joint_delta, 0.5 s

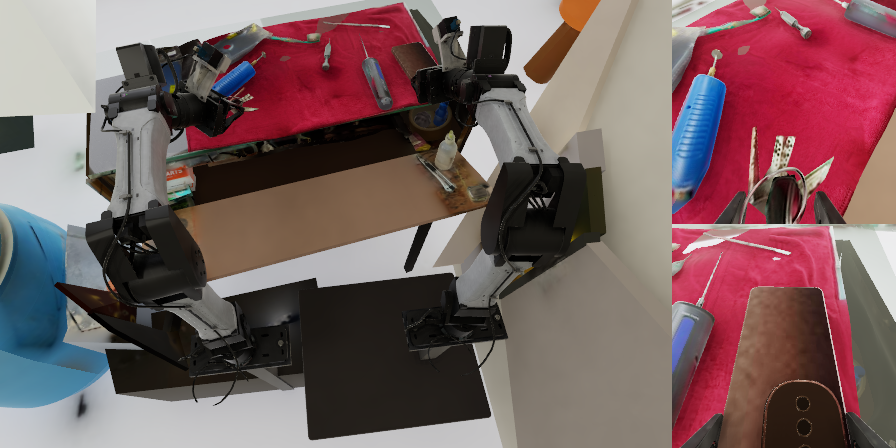R joints -8 92 78 -22 -19 -9, 476 -239 295, 80 22 -56, 22 -97 -6, 76. L joints 9 92 88 -44 40 39, 426 186 321, 60 -56 -58, -70 -71 -4, 44. Camera -165 25 889, 46 -3 -88, -11 -99 -2

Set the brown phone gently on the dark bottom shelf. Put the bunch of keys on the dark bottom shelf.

R480324443413503487458 L459386483448428420456
